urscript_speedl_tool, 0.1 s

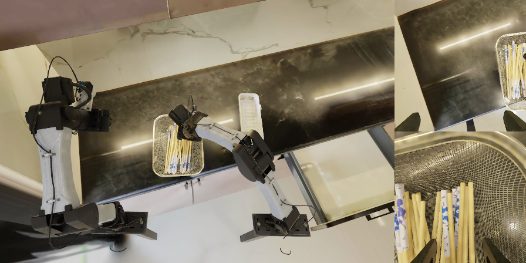R -37 956 481, -10 94 33, 99 13 -9, 51. L -333 683 393, 3 89 45, 100 -1 -4, 92. Camera 996, 0 89 46, 100 0 0

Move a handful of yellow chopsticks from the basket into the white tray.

speedl(in_tool([-0.009, 0.006, 0.017, 0.00, 0.00, 0.00]), a=5) # right
rq_move(110) # right
speedl(in_tool([0.000, 0.000, 0.000, 0.00, 0.00, 0.00]), a=5) # left
rq_move(0) # left
